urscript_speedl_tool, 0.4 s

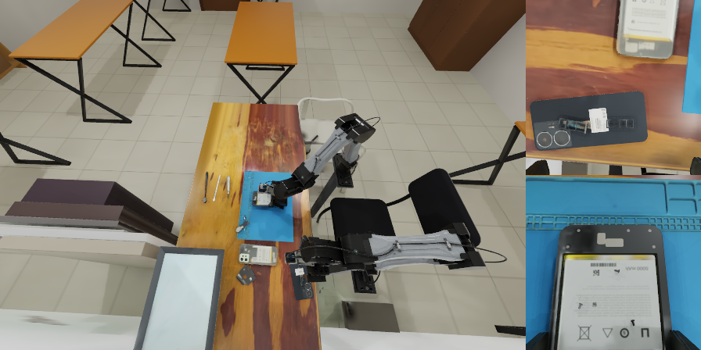R 34 848 362, -58 81 6, 5 -3 100, 77. L 148 751 76, -36 93 -2, -5 0 100, 92. Camera 881, 0 87 50, 100 0 0

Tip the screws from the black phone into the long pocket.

speedl(in_tool([0.001, -0.001, 0.001, -0.02, -0.02, 0.00]), a=5) # right
rq_move(75) # right
speedl(in_tool([0.000, 0.000, 0.000, 0.00, 0.00, 0.00]), a=5) # left
rq_move(1) # left
